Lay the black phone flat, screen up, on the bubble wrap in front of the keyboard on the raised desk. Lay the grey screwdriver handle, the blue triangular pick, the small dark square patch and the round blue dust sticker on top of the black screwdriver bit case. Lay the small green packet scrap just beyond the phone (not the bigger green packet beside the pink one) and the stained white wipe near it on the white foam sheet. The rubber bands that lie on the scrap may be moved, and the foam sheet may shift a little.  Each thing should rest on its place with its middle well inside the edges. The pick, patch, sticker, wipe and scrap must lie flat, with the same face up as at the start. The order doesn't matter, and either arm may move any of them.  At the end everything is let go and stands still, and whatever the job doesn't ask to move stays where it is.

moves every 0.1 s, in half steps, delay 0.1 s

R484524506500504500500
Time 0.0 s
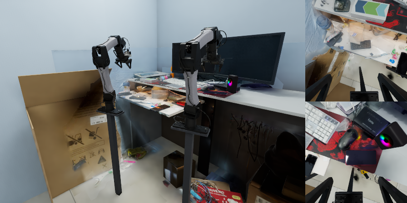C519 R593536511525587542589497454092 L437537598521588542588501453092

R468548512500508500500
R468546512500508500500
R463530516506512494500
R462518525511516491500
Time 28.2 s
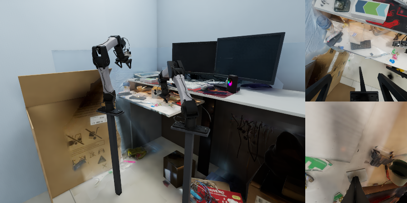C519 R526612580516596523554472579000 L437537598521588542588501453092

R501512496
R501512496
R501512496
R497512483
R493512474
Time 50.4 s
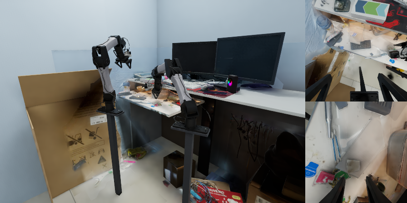C519 R503598580492595532530472591041 L437537598521588542588501453092

R517508410491514492492
R524514415492514490492
R531518425496514492492
R535516441502514494494
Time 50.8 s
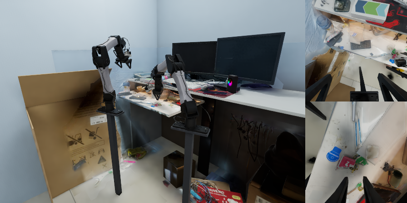C519 R507600564499597523533478592028 L437537598521588542588501453092

R544518460503514495500
R553522475503514495500
R565528500503514495500
R575532517503514495500
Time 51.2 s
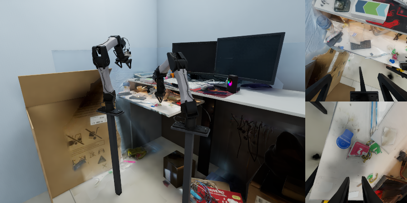C519 R513602556503598522536479591026 L437537598521588542588501453092

R565526522502510497500
R553522526502506497500
R539524524
R535528523498498496500
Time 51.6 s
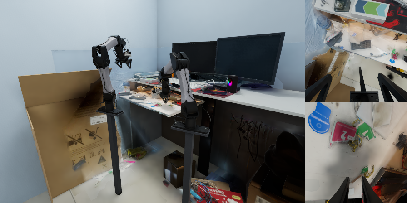C519 R524604559506597523542477588026 L437537598521588542588501453092

R531530526
R527532525498500496500
R520534523
R517534521
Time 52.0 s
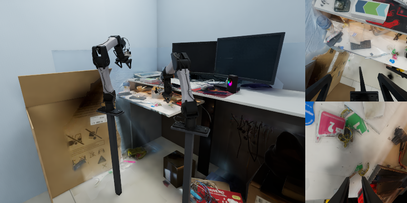C519 R528605562506597522543477587026 L437537598521588542588501453092

R517532521
R516530523498500496500
R512532518496502495500
R509536516494506494500
